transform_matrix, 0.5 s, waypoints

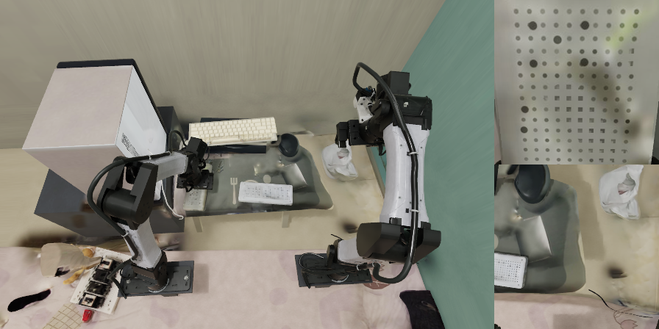R 276 -317 319, 46 1 -89, 0 -100 -1, 92. L 331 170 19, 22 0 -98, -9 -100 -2, 82. Camera -187 -7 902, 56 -1 -83, -5 -100 -2
right matrix: 0.887 0.000 0.462 0.276 -0.006 -1.000 0.011 -0.317 0.462 -0.012 -0.887 0.319; gripper: 0.092
left matrix: 0.972 -0.086 0.219 0.331 -0.088 -0.996 0.003 0.170 0.218 -0.023 -0.976 0.019; gripper: 0.082

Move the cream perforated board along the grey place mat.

right matrix: 0.847 0.244 0.472 0.270 0.224 -0.969 0.100 -0.275 0.482 0.021 -0.876 0.280
left matrix: 0.955 -0.064 0.291 0.336 -0.070 -0.997 0.013 0.170 0.289 -0.032 -0.957 0.059; gripper: 0.092
